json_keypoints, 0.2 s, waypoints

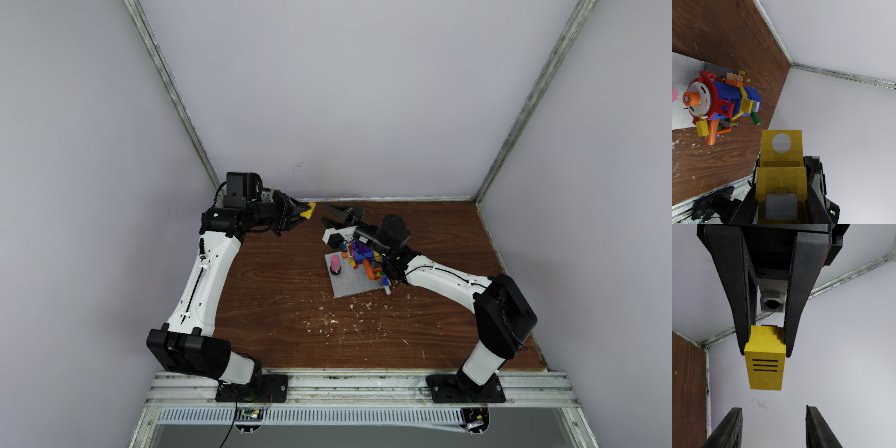R 368 85 355, 48 86 16, 29 -33 90, 43. L 361 146 371, 47 -75 -46, 33 -34 88, 28. Camera -130 49 910, 64 2 -77, 0 -100 -2
{"right": {"points": [310.0, -18.6, 335.7, 358.7, 95.2, 327.0, 377.2, 73.9, 383.8]}, "left": {"points": [304.5, 235.6, 426.6, 369.2, 137.5, 392.5, 353.7, 153.6, 350.3]}}

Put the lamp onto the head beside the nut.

{"right": {"points": [310.1, -18.7, 335.6, 358.8, 95.2, 326.7, 377.4, 73.6, 384.2]}, "left": {"points": [299.6, 235.1, 431.2, 363.1, 138.8, 394.0, 352.8, 150.2, 363.0]}}
